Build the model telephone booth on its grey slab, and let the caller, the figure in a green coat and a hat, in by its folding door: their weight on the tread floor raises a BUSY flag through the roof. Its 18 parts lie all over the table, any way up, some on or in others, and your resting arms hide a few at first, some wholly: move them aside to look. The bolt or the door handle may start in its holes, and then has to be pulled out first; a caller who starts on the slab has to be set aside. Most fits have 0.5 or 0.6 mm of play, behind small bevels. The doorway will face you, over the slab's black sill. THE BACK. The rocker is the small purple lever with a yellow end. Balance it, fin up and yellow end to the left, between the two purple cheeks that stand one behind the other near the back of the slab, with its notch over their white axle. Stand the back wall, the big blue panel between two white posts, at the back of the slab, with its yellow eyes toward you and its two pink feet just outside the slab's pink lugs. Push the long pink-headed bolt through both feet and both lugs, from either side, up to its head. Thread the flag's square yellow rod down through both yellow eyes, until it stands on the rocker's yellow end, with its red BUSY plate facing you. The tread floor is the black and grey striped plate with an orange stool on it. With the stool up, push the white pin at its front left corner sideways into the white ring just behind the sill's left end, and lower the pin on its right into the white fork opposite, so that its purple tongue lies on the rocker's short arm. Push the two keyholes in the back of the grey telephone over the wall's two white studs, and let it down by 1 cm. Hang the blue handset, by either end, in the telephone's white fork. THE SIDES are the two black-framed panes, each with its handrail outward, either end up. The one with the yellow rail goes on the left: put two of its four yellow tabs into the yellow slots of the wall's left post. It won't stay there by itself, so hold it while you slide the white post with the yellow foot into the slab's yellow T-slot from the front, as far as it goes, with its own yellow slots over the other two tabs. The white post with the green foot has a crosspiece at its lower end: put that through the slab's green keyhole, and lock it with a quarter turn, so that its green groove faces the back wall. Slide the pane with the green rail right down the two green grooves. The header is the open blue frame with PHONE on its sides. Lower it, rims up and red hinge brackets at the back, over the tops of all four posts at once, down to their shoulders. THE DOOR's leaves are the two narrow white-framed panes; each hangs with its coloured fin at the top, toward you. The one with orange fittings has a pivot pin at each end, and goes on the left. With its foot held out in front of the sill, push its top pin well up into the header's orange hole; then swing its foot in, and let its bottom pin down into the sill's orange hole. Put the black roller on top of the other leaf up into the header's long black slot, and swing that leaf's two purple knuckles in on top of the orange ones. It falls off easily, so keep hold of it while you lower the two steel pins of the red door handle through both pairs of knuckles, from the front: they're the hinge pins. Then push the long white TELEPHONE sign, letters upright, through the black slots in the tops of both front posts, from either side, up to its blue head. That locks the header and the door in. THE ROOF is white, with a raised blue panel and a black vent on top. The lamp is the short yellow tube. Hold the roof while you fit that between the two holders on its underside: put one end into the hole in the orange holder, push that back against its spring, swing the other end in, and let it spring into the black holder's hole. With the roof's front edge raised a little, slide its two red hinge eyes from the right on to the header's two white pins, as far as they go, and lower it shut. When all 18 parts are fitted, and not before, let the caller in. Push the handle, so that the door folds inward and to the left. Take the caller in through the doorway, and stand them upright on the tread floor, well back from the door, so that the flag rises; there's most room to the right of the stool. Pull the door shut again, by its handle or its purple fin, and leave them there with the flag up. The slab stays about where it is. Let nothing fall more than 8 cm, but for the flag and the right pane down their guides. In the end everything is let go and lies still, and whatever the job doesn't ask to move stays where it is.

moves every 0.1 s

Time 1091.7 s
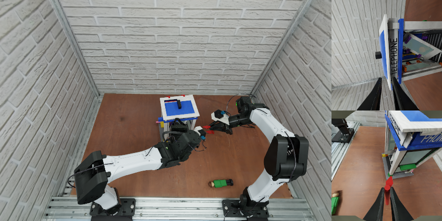C551 R562679371418556507504493600011 L517657363498522598495597478020

R511492542504505529490 L531516501510504510500
R507489528504503523490 L521508502508502507500
R508489526504503522490 L518508503508501506500
R510490528504504522490 L516510503508501506500
R513497529503505521490 L515517502507501508500
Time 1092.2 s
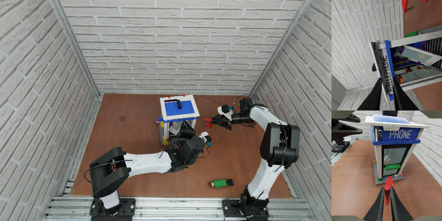C551 R566682384408536513511492599011 L526664365500514599482597486020

R515504527501505520490 L513521501506501509500
R509505523500503517490 L509516502506501507500
R505505520499502516490 L507511503507501505500
R499506513496501513490 L505510504507501505500
R496508507494501510490 L504511507507501505500
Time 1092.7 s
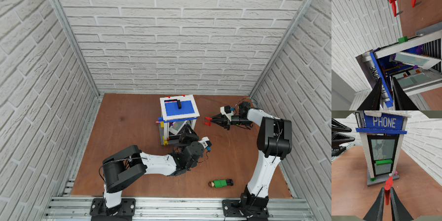C551 R569691391404523516515493599011 L530672366502509600469595492020

R497501504494501508490 L503514509506501505500
R499498501495501507490 L503515511504502505500
R499495499495500506490 L501510509503502503500
R498496497494500506490 L500507511
R498496497494500506490 L501505511501501500500
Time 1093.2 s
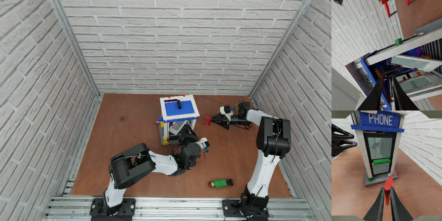C551 R569692392404522517516493598011 L530676369502506600463593495020

R498495497494500506490 L502507513500501500500
R499496497495500505490 L502506510
R499498497496500503490 L503503510
R500499498497500502490 L503500510
L503499511500500498500
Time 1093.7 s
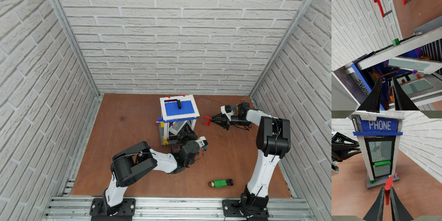C551 R568691392403518516516499599011 L529678372502507600461592494020

L502499512
L503499511501499498500
L503501508
L503503505
L503501503
